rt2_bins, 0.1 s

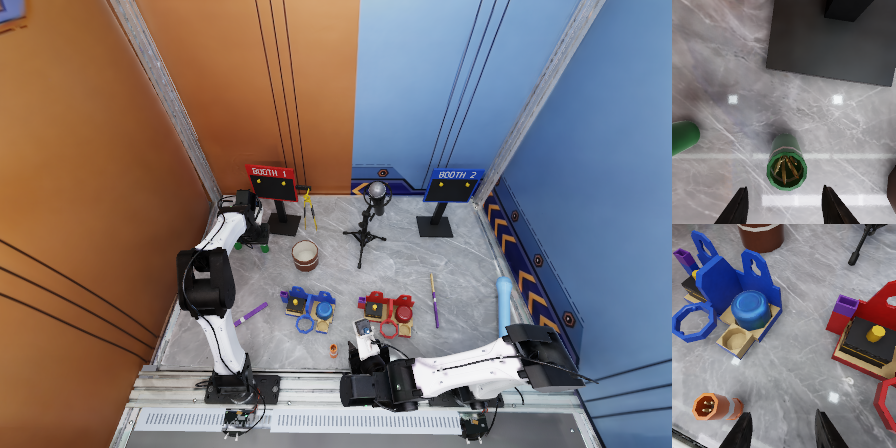R 100 -13 98, 73 30 -61, 35 -94 -5, 41. L 453 324 87, 34 0 -94, 0 -100 0, 47. Camera -122 41 892, 63 1 -78, 1 -100 -1

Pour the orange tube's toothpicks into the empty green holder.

0 119 135 127 134 117 136 147 128 128 128 128 128 128 128
